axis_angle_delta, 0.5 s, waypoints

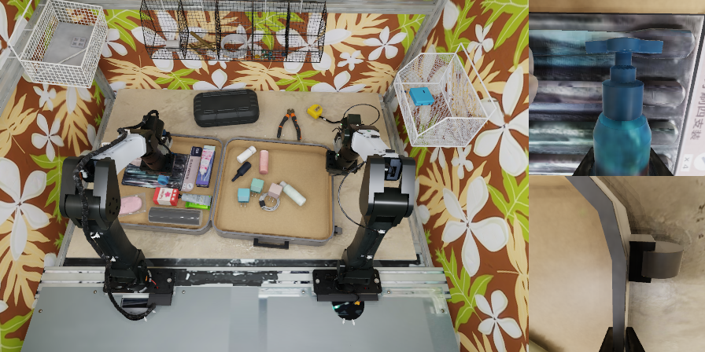R 354 -294 52, 7 15 -99, -8 -98 -15, 9. L 355 280 44, 14 -2 -99, -9 -100 0, 34. Camera -150 -43 958, 47 -2 -88, 0 -100 2

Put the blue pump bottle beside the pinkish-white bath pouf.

right position: 0.0 0.0 0.1; rotation: 0.57 0.82 0.01 0.3; gripper: 0.5
left position: 0.0 0.0 -0.1; rotation: 0.16 -0.95 0.26 1.1; gripper: 0.0
